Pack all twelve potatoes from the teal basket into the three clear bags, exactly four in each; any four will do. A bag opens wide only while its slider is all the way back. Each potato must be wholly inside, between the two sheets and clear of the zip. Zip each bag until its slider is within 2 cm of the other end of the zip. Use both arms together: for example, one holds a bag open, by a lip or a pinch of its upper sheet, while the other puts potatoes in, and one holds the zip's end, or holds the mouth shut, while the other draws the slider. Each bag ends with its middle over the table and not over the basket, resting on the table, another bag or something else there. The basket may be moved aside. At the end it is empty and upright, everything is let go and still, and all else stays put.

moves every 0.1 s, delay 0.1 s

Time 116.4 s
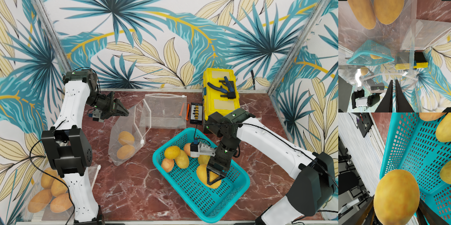C551 R539676319465584459539553575068 L462661375571569508496493600004

R442470553507512525490
R441472554506512525490
R438473557506511525490
R436474560507510524490
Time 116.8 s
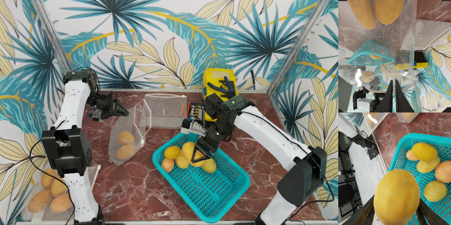C551 R525667336445579473536552577068 L462661375571569508496493600004

R434474563507509524490
R433473563508509524490
R433472563509508525490
R433470562509507525490
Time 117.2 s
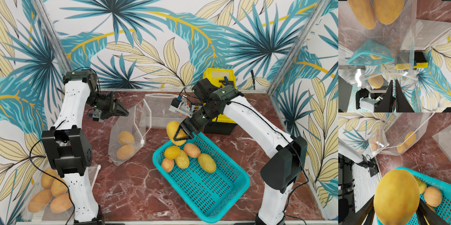C551 R509662355430570485536552577068 L462661375571569508496493600004

R432474557510506525490
R433478552510506524490
R438496536508503519490
R440509525507501515490
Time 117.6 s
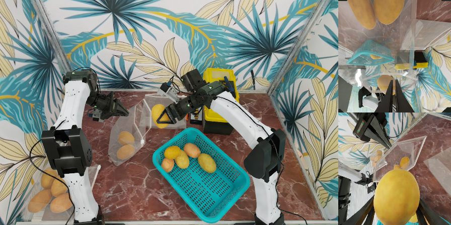C551 R494659371419559496535553577068 L462661375571569508496493600004

R446517517506499512490
R451520515506499511490
R455523516507500509490 L503498500
R454529516507500508490 L508494499501501496497
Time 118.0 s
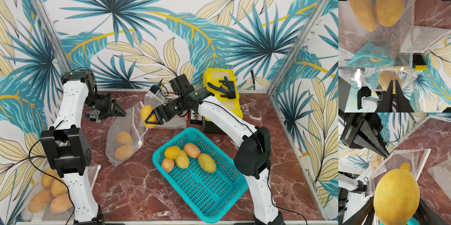C551 R483666374417555497533555577068 L459663376568573509493494600004

R451534516507499507490 L514491497501502494497
R448540516507499506490 L517488495501503492497
R445546516507500505490 L520486493500504490497
R445549515507500505490 L525483490499504488497
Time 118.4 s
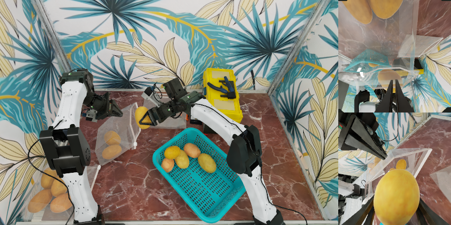C551 R476673377415553496532556577068 L455666378562578512492491599004

R453535511508500505490 L529477487498504486497
R458514505510498508490 L534475485497504484497
R466489500511497510514 L528478488498503487497
R479480509510500510514 L512481493499500491497
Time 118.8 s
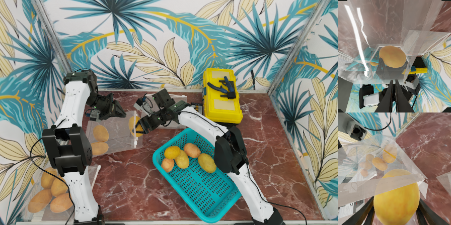C551 R467689377417556494533556576068 L460665377567574508496493600004

R487486514509502508512 L504485496501499494497
R489491513507502507500 L503487495501499496497
R490493513507502506500 L503488495501500497497
R491494512506502505500 L505488495501500497497
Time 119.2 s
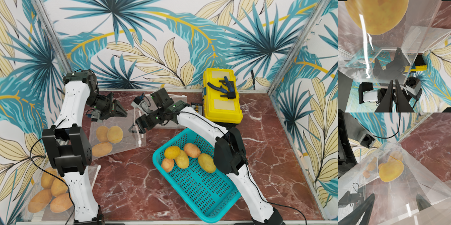C551 R465686377415553495530555578079 L460664377569572509495493600004

R505480508506502505500 L506489495
R519466505506502504500 L506489495
R532453501506502504500 L506490495
R538444498505501504500 L502493496
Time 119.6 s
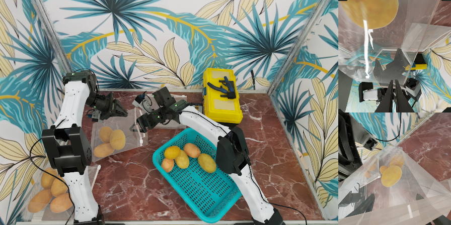C551 R468681377415552496530555578079 L461662376572569508495494600004

R543451495504500503500 L497499500501500503497
R545465492 L491505503501499505497
R544498481505496483509 L489510506501499506497
R543522472509493467509 L490510508502499506497
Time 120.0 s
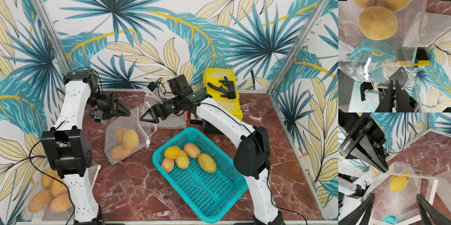C551 R481662376413549500529551581082 L465659373575566506496495600004

R545541465514491453510 L490509508502499505497
R547549458517488445505 L491508508502499505497
R551551454519487439500 L492507508502499503497
R557545457521487437500 L494506507
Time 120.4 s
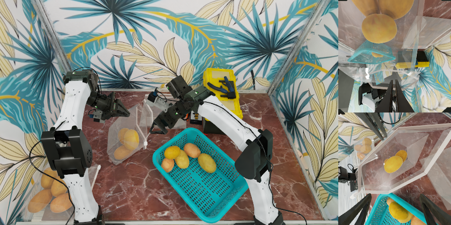C551 R491671366438579501538528588093 L463660374572569507496494600004

R560536464522488440500 L497505505
R562529469522490444500 L500504503
R550519483516494460500 L502504501
R536508496511497475500 L502503501
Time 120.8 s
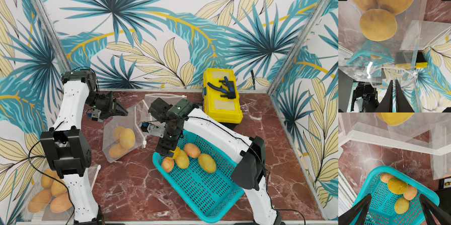C551 R503683350487599510529494595093 L462660375571570509495492600004

R521499506508499488500 L502503500
R514499506505500493500 L502502501
R511499504504500495500 L502501500
R509499503503500496500 L502500500
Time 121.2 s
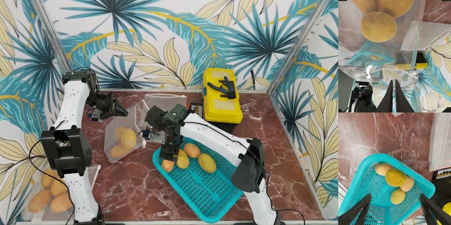C551 R507684350499599517526484595093 L462661375571570509495493600004

R507499501502500497500 L502499499
R504499501 L502498499
R502500500 L502498499
L502498499
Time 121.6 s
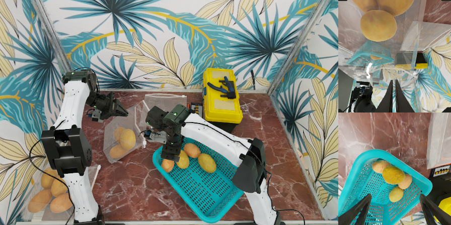C551 R509683350502598519525481595093 L462661375571570508495493600004

L502498499
L502498499
L501498499
hold
